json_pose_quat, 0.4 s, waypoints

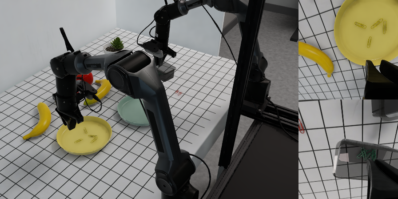R 393 -257 58, 4 0 -100, 100 -9 4, 7. L 401 267 88, 8 -1 -100, -97 25 -8, 19. Camera -249 799 776, 44 -67 -59, -83 -55 1
{"right": {"position": [0.393, -0.257, 0.058], "rotation": [0.011, 0.738, 0.674, 0.015], "gripper": 0.007}, "left": {"position": [0.401, 0.267, 0.088], "rotation": [0.028, -0.613, 0.789, -0.030], "gripper": 0.019}}

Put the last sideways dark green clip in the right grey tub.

{"right": {"position": [0.392, -0.258, 0.043], "rotation": [0.005, 0.738, 0.674, 0.009], "gripper": 0.000}, "left": {"gripper": 0.020}}
